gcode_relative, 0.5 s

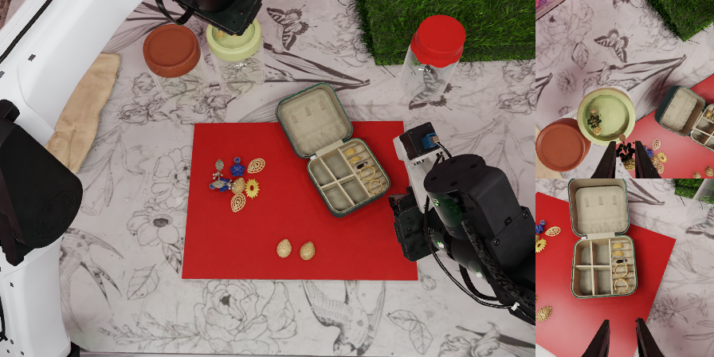R 234 -133 89, 60 32 -73, 42 -91 -5, 26. L 444 79 194, 33 -19 -92, -55 -84 -2, 17. Camera -1 4 720, 39 6 -92, 2 -100 -6

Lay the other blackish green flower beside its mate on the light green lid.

T1 G91 G1 X0.0 Y0.0 Z0.0 A0.0 B0.0 C0.0 S25.7
T2 G91 G1 X15.4 Y0.1 Z-15.4 A-0.1 B0.7 C-0.8 S15.0
